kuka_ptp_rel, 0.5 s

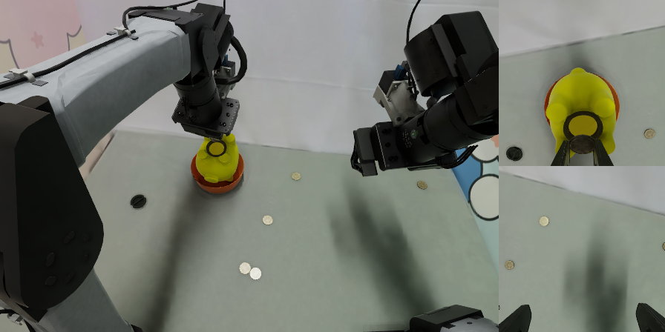R joints 12 71 69 -67 3 6, 264 -185 195, 36 3 -93, 8 -100 0, 88. L joints -20 104 90 -62 0 0, 374 95 145, 24 -9 -97, -34 -94 0, 21. Camera 3 49 561, 57 -4 -82, -4 -100 1

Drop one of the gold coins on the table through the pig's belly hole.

R: GRIP(87.6)
L: PTP_REL {A1 0.00, A2 -0.07, A3 -0.11, A4 0.04, A5 0.00, A6 0.00}
L: GRIP(10.9)
